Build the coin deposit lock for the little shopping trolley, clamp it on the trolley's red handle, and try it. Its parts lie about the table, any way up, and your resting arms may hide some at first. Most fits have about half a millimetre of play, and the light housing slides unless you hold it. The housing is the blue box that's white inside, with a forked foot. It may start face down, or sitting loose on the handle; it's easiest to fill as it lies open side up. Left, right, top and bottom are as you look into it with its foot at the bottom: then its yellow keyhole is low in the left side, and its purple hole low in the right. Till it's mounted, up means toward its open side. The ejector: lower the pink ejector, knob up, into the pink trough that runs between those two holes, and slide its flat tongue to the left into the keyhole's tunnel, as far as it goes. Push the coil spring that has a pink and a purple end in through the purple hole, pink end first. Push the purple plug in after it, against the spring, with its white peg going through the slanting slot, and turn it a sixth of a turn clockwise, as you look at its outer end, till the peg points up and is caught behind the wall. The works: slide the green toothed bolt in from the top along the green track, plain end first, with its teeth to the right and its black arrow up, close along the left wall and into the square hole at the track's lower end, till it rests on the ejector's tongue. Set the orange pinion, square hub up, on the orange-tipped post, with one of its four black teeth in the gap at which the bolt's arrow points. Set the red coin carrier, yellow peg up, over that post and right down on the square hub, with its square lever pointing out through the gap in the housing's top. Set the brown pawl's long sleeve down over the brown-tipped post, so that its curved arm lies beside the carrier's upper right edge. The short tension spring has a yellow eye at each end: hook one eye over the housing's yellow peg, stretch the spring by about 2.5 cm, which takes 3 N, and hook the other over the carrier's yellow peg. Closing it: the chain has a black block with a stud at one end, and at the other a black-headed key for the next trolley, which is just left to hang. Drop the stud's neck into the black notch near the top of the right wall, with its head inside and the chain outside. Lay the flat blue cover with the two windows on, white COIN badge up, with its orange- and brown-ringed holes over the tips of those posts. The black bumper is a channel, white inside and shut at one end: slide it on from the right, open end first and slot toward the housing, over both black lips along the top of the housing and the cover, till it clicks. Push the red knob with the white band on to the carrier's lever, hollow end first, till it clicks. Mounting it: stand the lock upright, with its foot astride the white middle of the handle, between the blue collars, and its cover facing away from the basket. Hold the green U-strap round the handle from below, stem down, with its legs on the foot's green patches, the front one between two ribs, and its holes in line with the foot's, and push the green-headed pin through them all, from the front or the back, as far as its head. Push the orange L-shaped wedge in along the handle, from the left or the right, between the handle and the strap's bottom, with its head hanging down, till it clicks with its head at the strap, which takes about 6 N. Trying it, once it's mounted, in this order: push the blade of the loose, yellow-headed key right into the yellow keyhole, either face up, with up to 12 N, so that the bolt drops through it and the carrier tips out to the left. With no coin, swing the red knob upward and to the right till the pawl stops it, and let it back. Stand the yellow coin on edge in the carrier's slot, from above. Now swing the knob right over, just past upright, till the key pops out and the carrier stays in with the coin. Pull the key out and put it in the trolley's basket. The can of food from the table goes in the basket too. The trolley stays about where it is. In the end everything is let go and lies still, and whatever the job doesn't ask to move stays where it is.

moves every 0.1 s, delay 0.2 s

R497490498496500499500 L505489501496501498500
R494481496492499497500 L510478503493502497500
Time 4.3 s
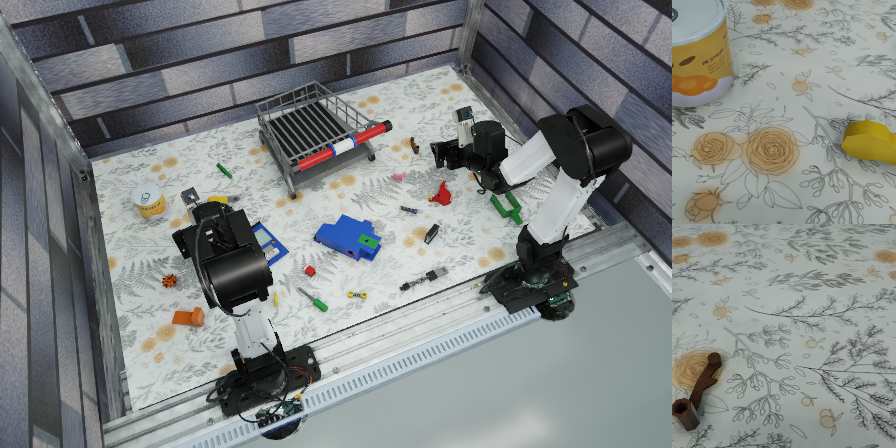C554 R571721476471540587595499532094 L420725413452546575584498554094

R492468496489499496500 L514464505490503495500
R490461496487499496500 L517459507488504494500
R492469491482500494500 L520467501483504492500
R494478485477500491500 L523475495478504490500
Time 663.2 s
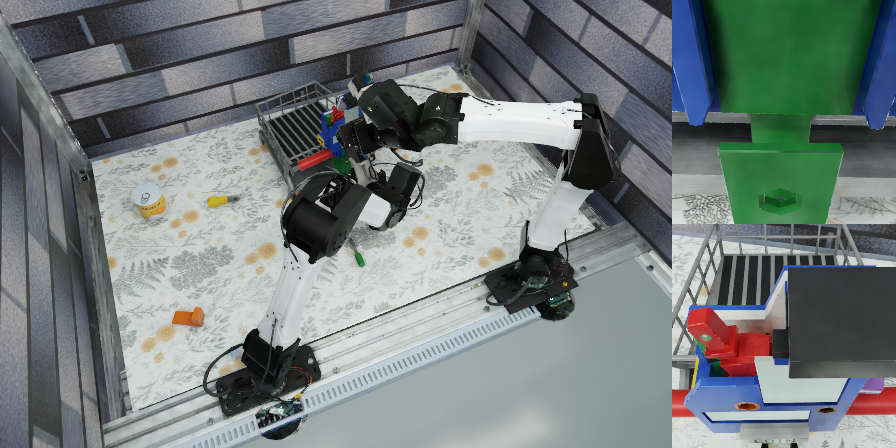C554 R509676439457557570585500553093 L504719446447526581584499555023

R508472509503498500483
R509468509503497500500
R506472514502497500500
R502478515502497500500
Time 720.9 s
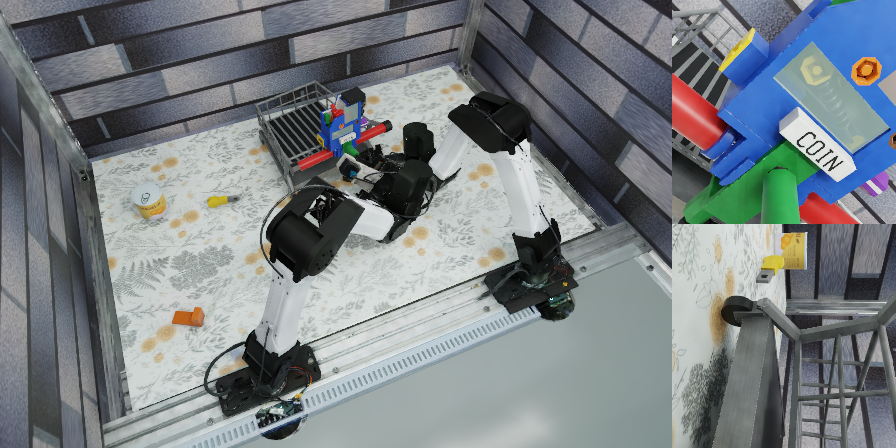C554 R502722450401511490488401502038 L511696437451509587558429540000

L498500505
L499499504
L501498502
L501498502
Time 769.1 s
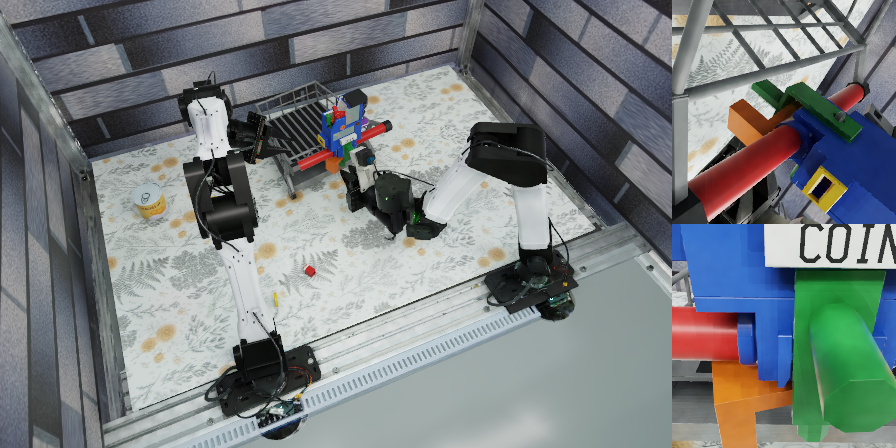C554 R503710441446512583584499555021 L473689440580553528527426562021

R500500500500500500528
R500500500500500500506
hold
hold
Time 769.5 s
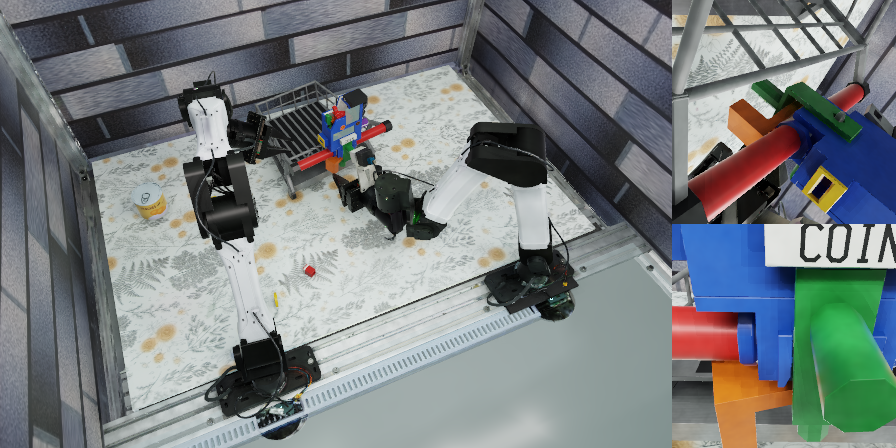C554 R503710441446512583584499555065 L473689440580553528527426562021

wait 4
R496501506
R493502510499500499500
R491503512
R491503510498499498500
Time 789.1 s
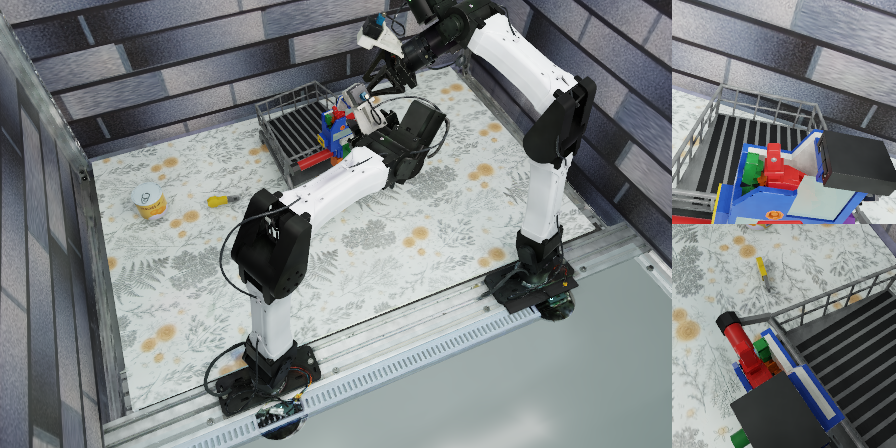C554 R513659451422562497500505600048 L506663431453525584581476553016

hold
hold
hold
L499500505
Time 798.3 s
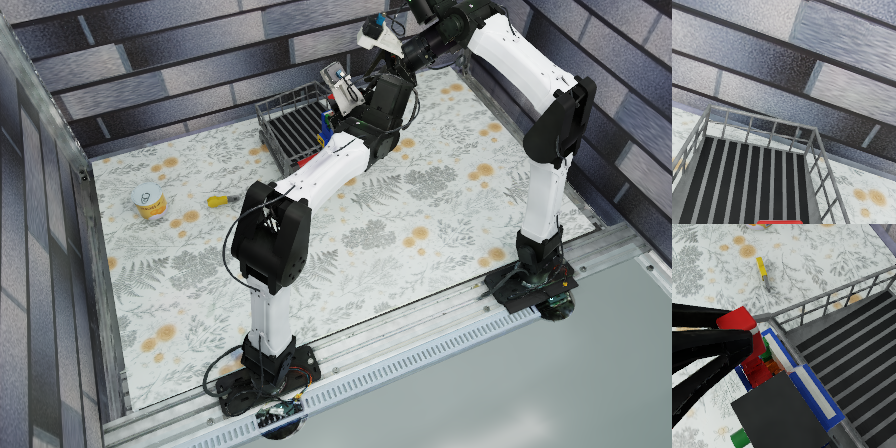C554 R513659451422562497500505600048 L498663445454526585581473552016

L504505496
L505506496497500502500
L505508498497500502500
L503510500497500502500
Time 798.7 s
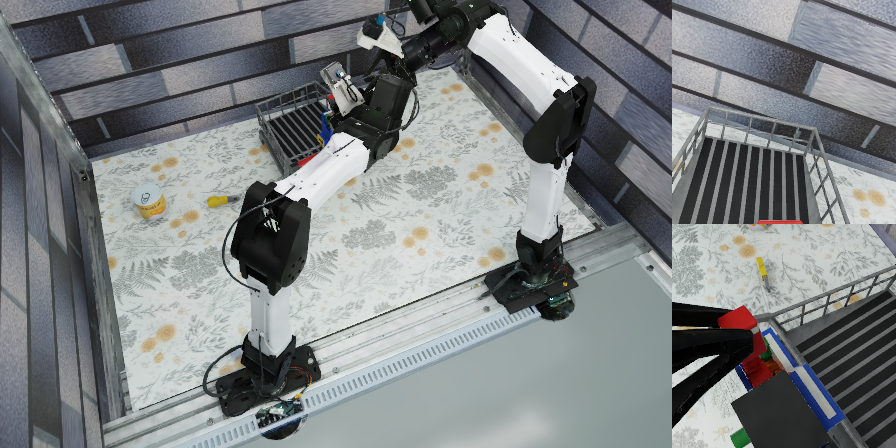C554 R513659451422562497500505600048 L498663445454526585581473552016

L501512502497501502500
L500513503496502503500
L499514503496501503500
L500516502496502503500
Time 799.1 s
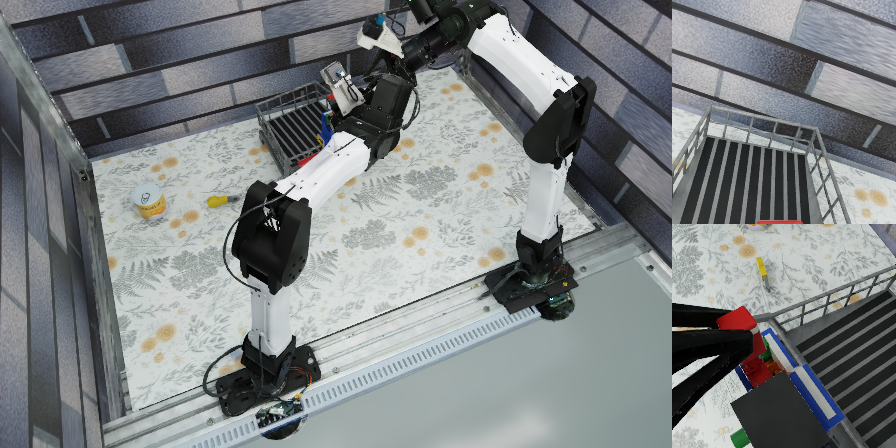C554 R513659451422562497500505600047 L498663445453526585581474553016

L499517502496502503500
L500517501496501502500
L502517498496500502500
L503516496496500502500
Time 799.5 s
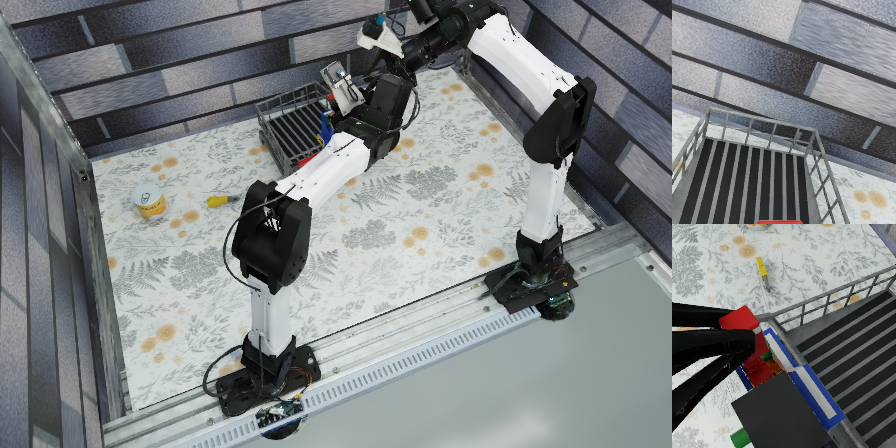C554 R513659451422562497500505600047 L497663446453525585581473552016

L505516496496501502500
L501513497496501502500
L500511498496501502500
L499509499497501501500
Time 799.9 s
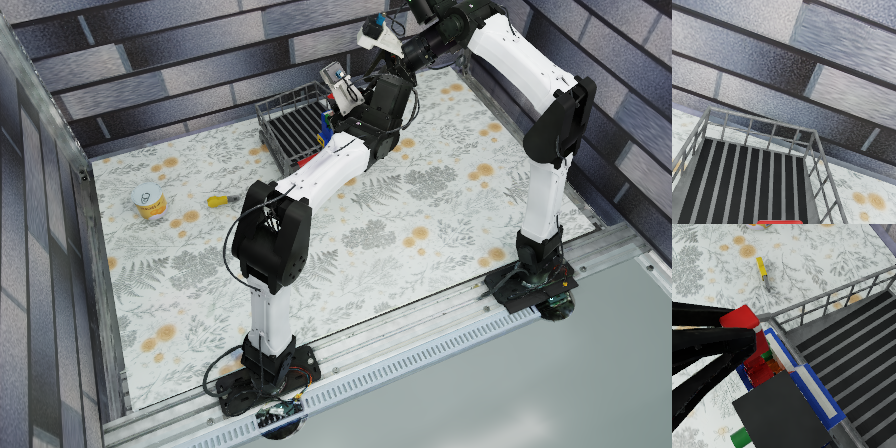C554 R513659451422562497500505600047 L497663446453525585580472553016

L498507499497501501500
L499508499497501501500
L500507499497501501500
L501508499497501501500
L501508499497501501500
L501508499497502501500
L501507499497502501500
L501507499497501501500
L501507499497501501500
L501507499497501500500
L500504499
L499502499498501501500
L500501498498501502500
L500500498497501502500
L500500498497501501500
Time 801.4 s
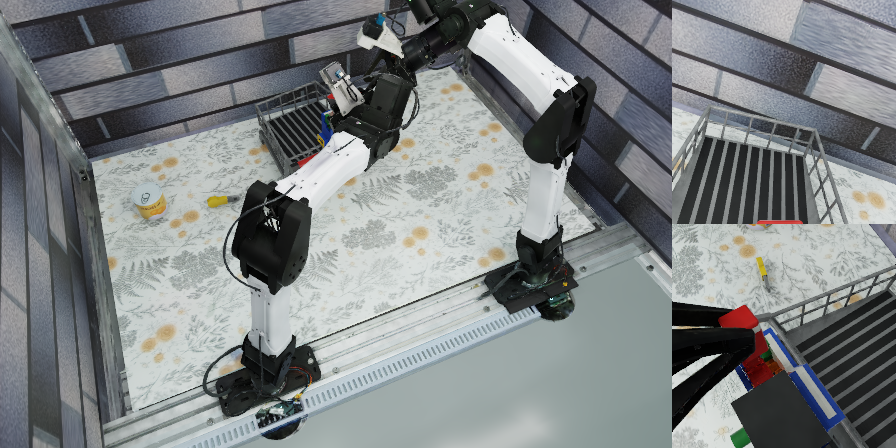C554 R513659451422562497500505600047 L497663446453526585580472553016

L500500498
hold
hold
hold
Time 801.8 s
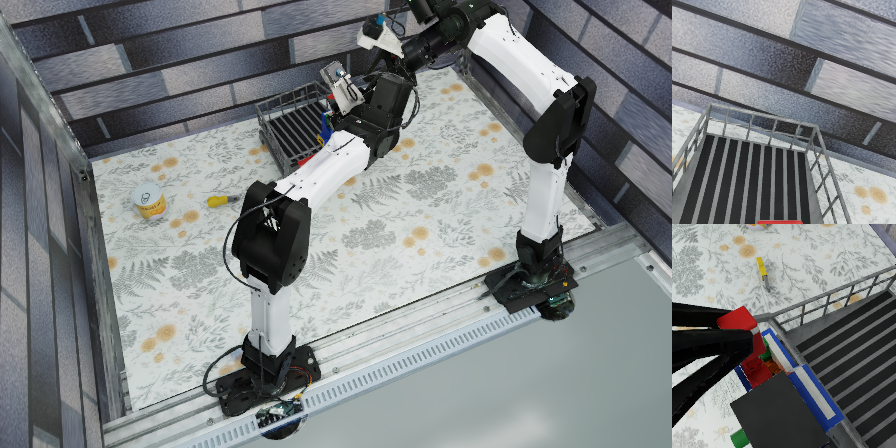C554 R513659451422562497500505600047 L498663445454527585581474552016

L500503499499500501500
L500505499499499502500
L501508499
L500510499499499503500
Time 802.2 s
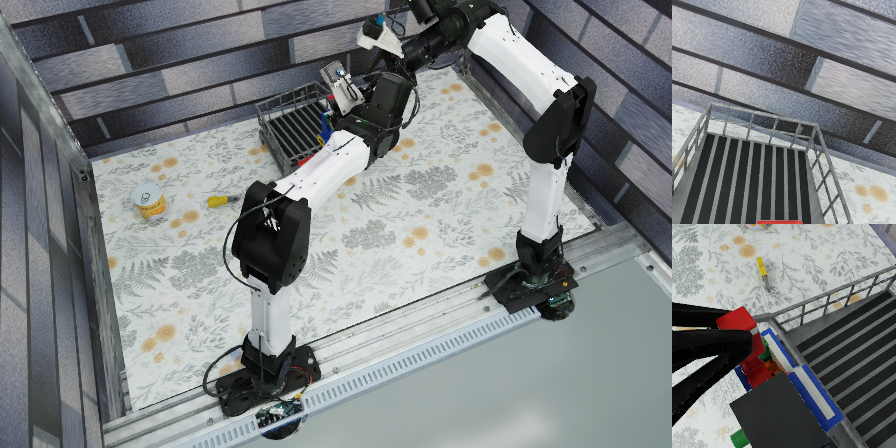C554 R513659451422562497500505600047 L498663445454528585581474552016

L500512500499499503500
L500514500
L501515499499499503500
L502516499498499504500
L503516499498500504500
L500500500500500500500
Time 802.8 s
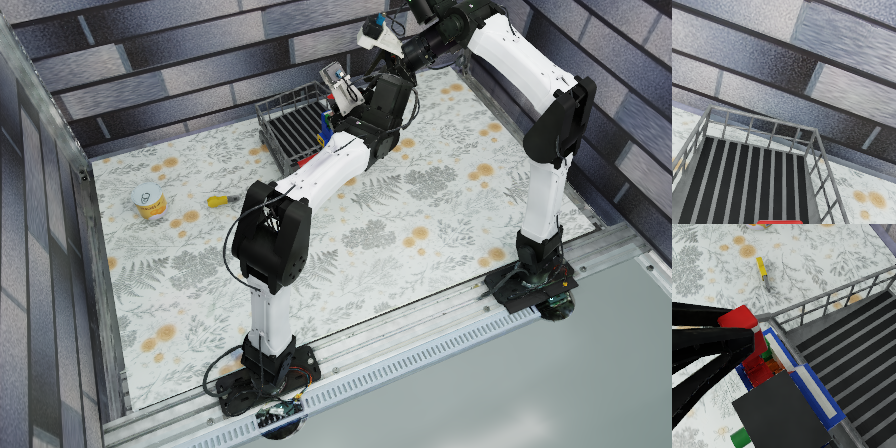C554 R513659451422562497500505600047 L497663445453525585580472553016

hold
L500500500
hold
hold
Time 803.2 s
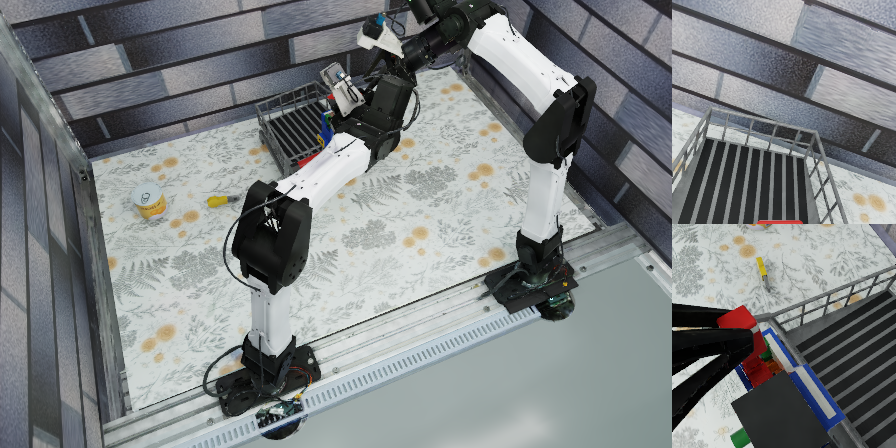C554 R513659451422562497500505600047 L498663445453525584580472553016

hold
L501499499
L501499499499501501500
hold
hold
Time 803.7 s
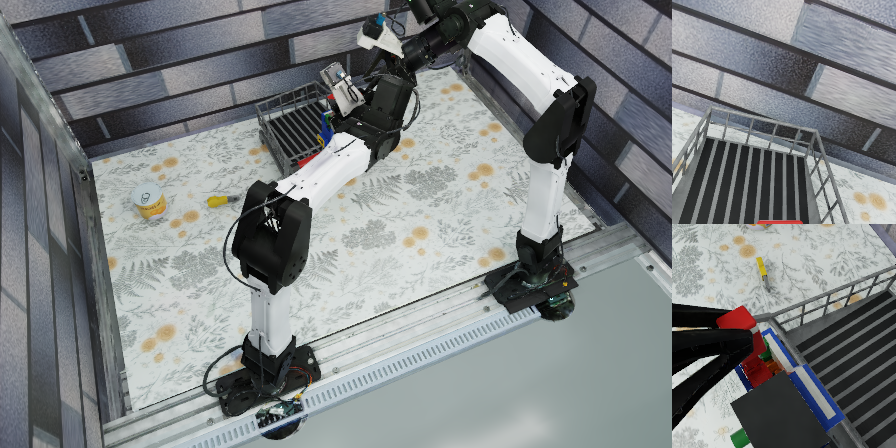C554 R513659451422562497500505600047 L498663445453525584580473553016

hold
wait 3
L501502500
L502504500499501501500
L503507500
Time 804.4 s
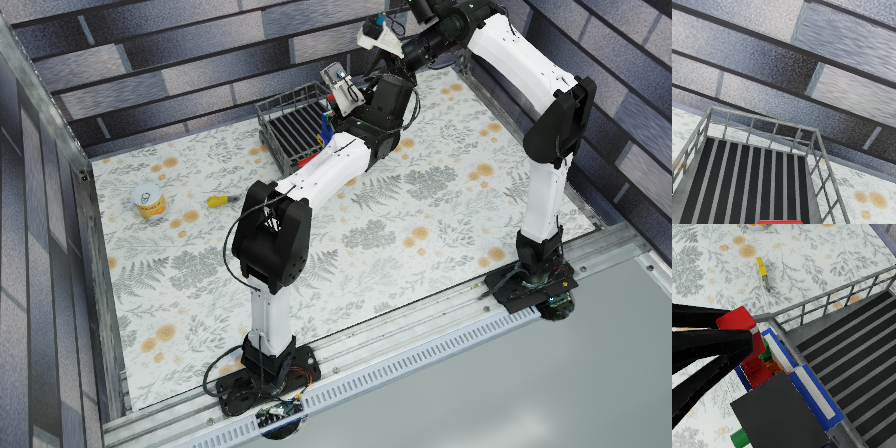C554 R513659451422562497500505600047 L498663445453526584581473553016

L504510501498501501500
L505513501
L506515501497501502500
L506516501498501502500
L507516502498502502500
L506515500
L504512498498501501500
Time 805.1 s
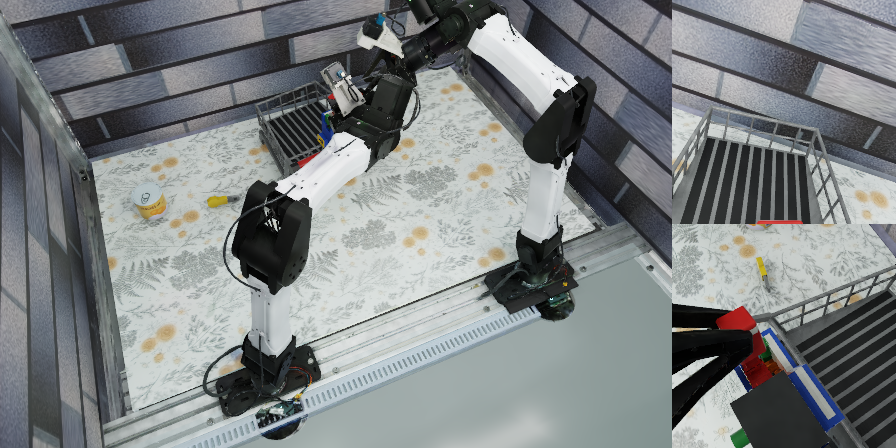C554 R513659451422562497500505600047 L498663445453525585581473553016

L503509497
L503509496498501500500
L502509496
L501510496
L501511499
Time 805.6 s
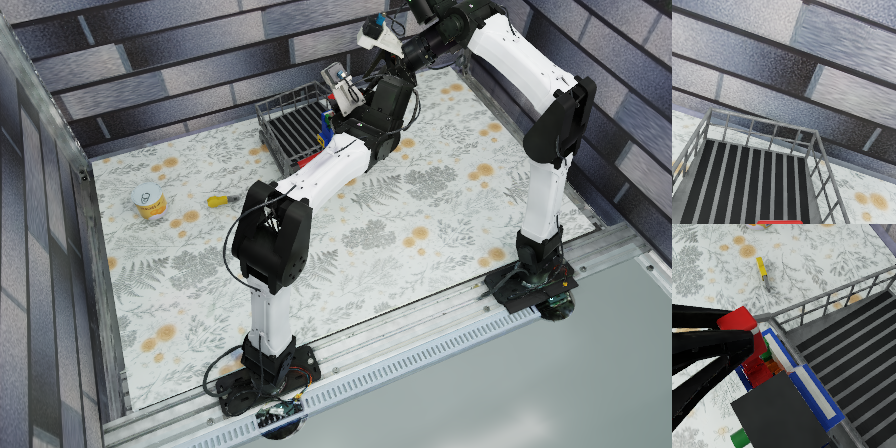C554 R513659451422562497500505600047 L498663445453525585581474553016

L502512502
L502512505498500501500
L501513506
L501513507497500501500
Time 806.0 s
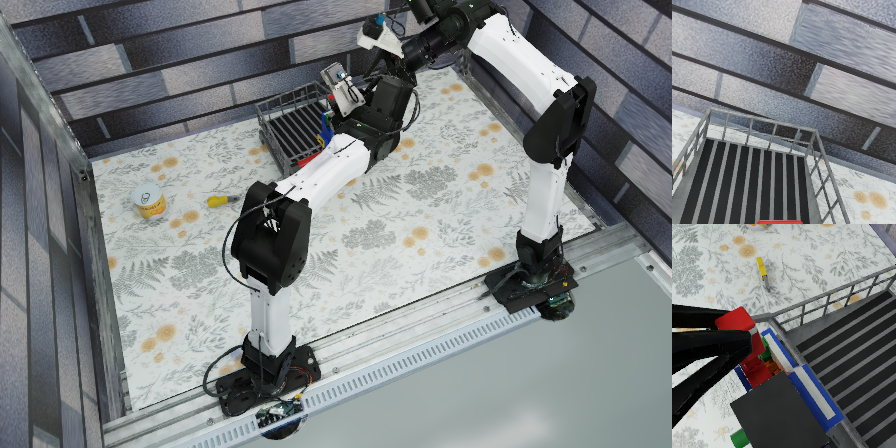C554 R513659451422562497500505600047 L498663445453525585581473552016

L502512503498499501500
L503512500
L503511496
L501511494499498500500
L501511494
L501511493
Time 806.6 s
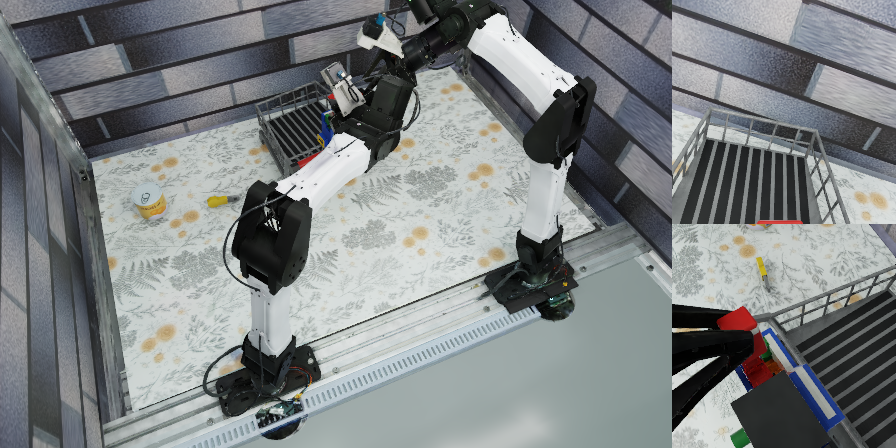C554 R513659451422562497500505600047 L498663445453525585581473553016

L502513496
L502515499497500502500
L502517502497501502500
L503517502497501502500
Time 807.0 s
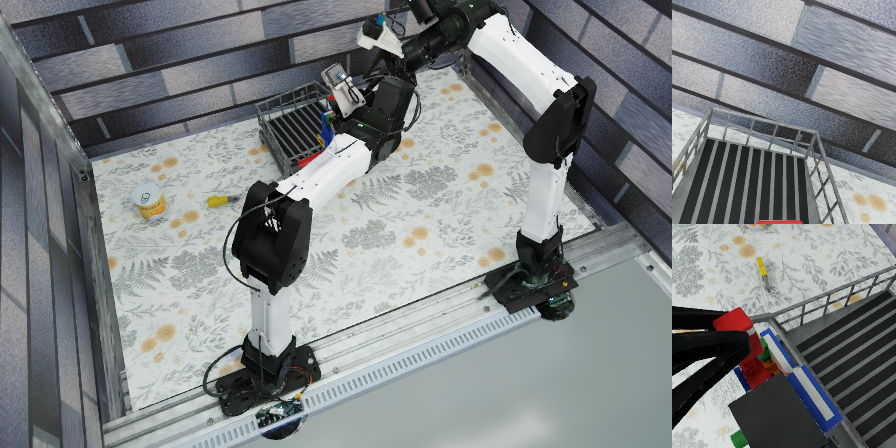C554 R513659451422562497500505600047 L498663445452525584580472553016

L501518504496501502500
L500519505496501502500
L501516504496501502500
L503513503497502501500
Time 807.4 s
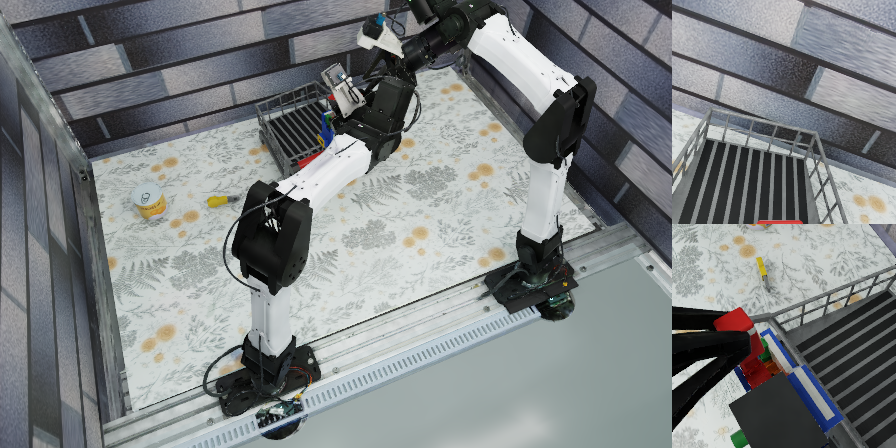C554 R513659451422562497500505600047 L498663445452524585580472553016

L503511502497502501500
L503508501498502500500
L503505500
L503504500
L503505500
L503505500
L502505500
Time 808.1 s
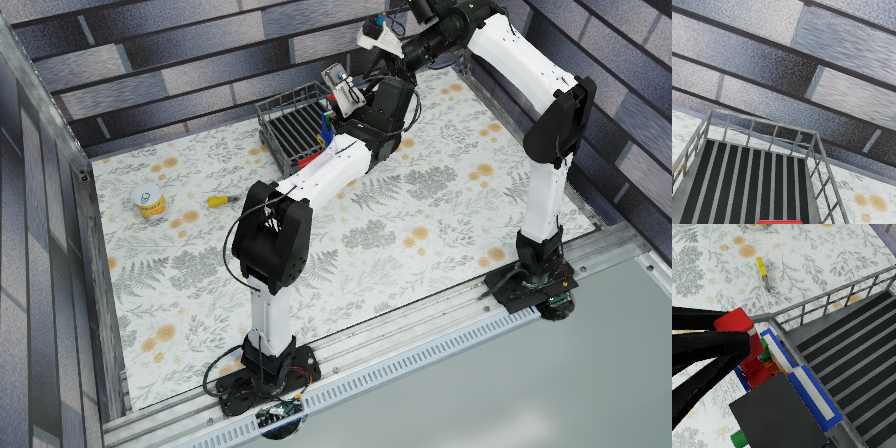C554 R513659451422562497500505600047 L498663445452524585580473553016

L502505500
L502505500
L502505500
L502505500
L502505500
L501502500
L500499499499501500500
L502497499
L503496498500502500500
L502496498
L501496499
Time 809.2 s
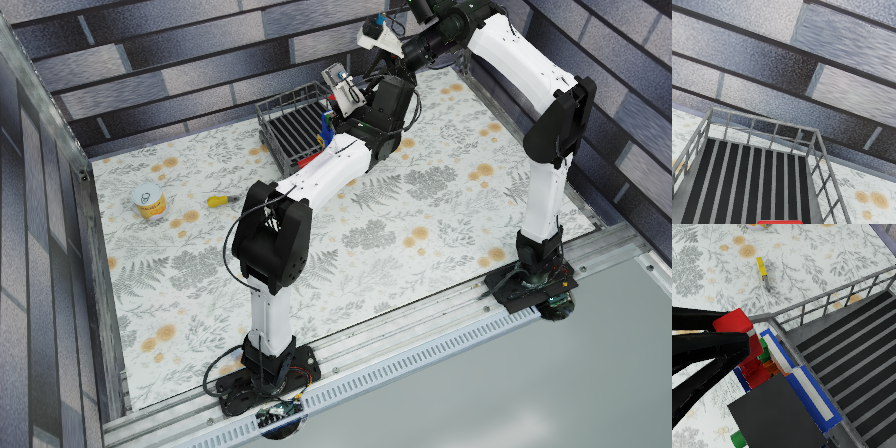C554 R513659451422562497500505600047 L498663445453525585581474553016

L501496499
L501496499
L501496499
L501496499
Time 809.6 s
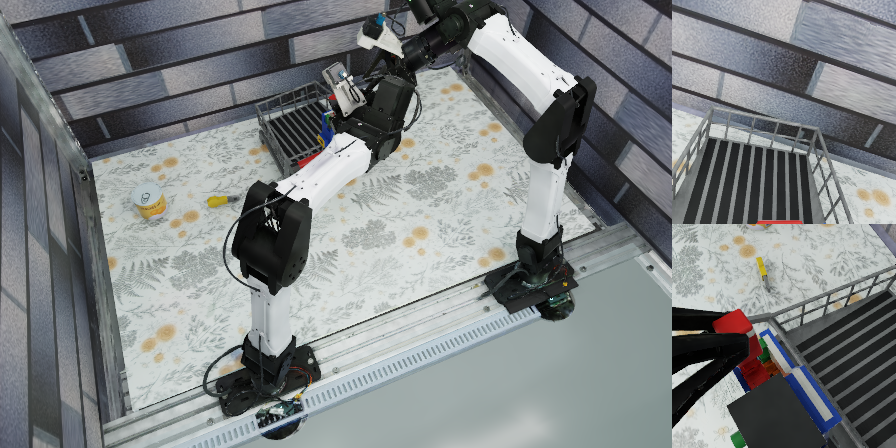C554 R513659451422562497500505600047 L498663445453526585581475552016

L501497499
L501497499
L500497499
L500497499
L500497499
L500497499
L500497499
L500497499
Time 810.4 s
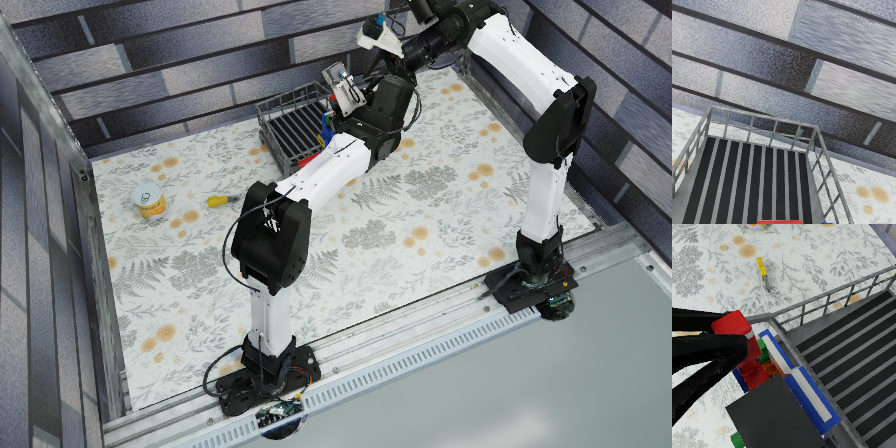C554 R513659451422562497500505600047 L498663445454526585582475552016

L500497500
L500497500
L500497500
L500497500
L500498500
L500498500
L501498500
L500498500
L500498500
L500498500
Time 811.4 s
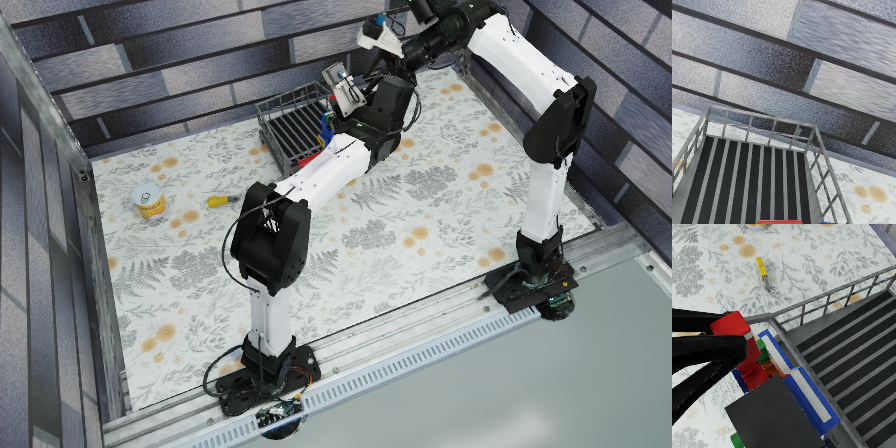C554 R513659451422562497500505600047 L499663445455526585582474551016

hold
L500499501
L500500501
L500502501
L500503501
L500505501
L500506501
L500506501
L500506501
L500506500
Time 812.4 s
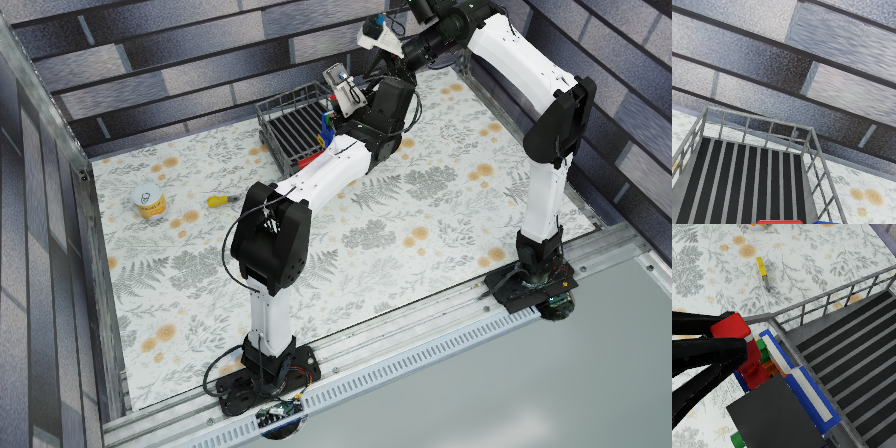C554 R513659451422562497500505600047 L499663445454525585581473551016

L500506500
L500506500
L500506500
L500506500
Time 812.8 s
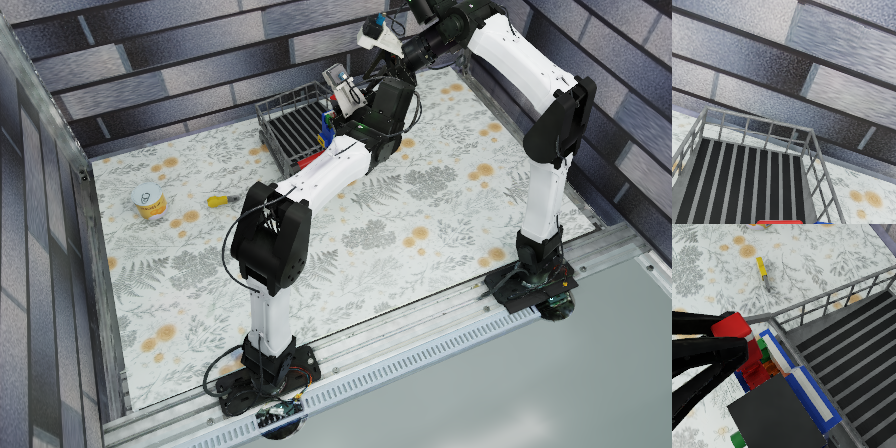C554 R513659451422562497500505600047 L499663445454524585581473551016

L500506500
L500505500
L500505500
L500505500
L500505500
L500505500
L500505500
L500500500500500500500
hold
L500499500
L500498500
hold
L499496499
L498494498
L497493497
L495493497
L495494496500499500500
L495496496
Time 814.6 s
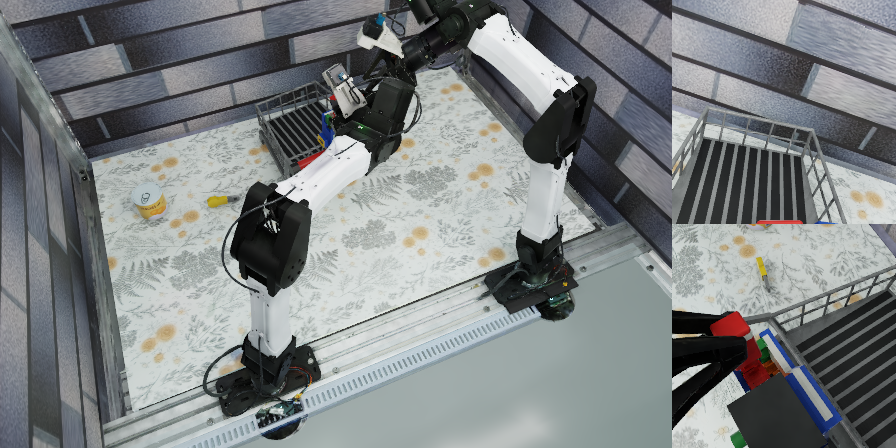C554 R513659451422562497500505600047 L498663444454525585581473552016

L495496497
L496495498
L496495498
L496495498
L496495499
L497496499
